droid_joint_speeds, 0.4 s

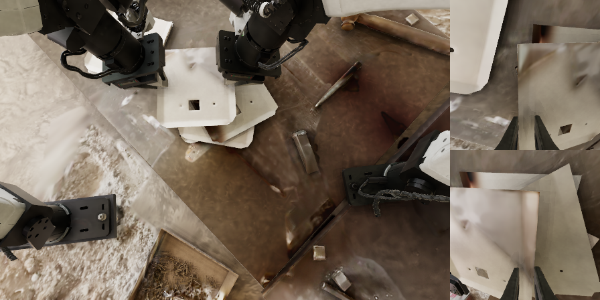R joints 47 100 65 -41 -11 53, 219 -33 64, 2 32 -95, -7 -95 -32, 16. L joints -36 95 60 -46 13 -34, 232 103 62, -2 -28 -96, -5 -96 28, 17. Camera -10 2 516, 21 -1 -98, -12 -99 -1

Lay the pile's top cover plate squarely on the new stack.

[0.04, 0.38, 0.48, -0.05, 0.07, 0.26, 0.83, 0.40, 0.23, 0.25, -0.29, 0.09, 0.62, 0.83]
